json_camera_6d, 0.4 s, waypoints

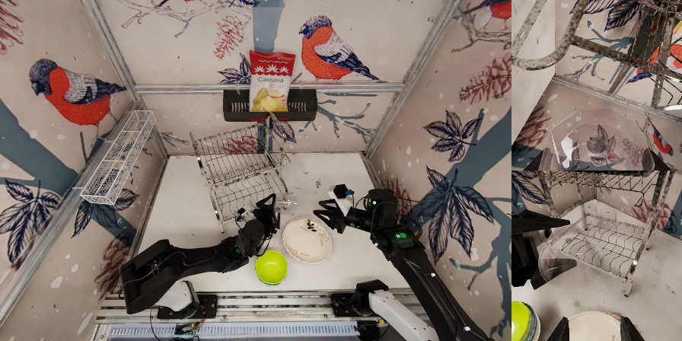R 215 127 713, -77 -16 62, 58 -57 58, 37. L 70 120 768, 46 -64 61, -27 -76 -60, 70. Camera 898, -1 -64 -77
{"right": {"position": [0.215, 0.127, 0.713], "rotation": [-0.266, -0.804, -0.532, 0.583, -0.574, 0.576], "gripper": 0.037}, "left": {"position": [0.070, 0.120, 0.768], "rotation": [-0.847, -0.112, 0.520, -0.265, -0.758, -0.595], "gripper": 0.070}}

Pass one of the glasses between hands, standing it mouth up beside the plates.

{"right": {"position": [0.211, 0.134, 0.713], "rotation": [-0.253, -0.813, -0.525, 0.562, -0.565, 0.604], "gripper": 0.038}, "left": {"position": [0.089, 0.138, 0.763], "rotation": [-0.773, -0.176, 0.609, -0.252, -0.797, -0.549], "gripper": 0.028}}
